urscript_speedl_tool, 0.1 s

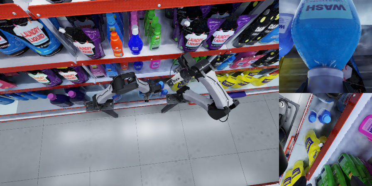R 254 767 344, -9 96 27, -55 -27 79, 65. L 60 1059 370, -1 87 49, -100 -1 0, 48. Camera 1288, 0 96 29, 100 0 0

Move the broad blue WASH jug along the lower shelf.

speedl(in_tool([0.000, 0.000, 0.000, 0.00, 0.00, 0.00]), a=5) # right
rq_move(75) # right
speedl(in_tool([-0.072, -0.030, -0.037, 0.10, -0.09, -0.07]), a=5) # left
rq_move(242) # left
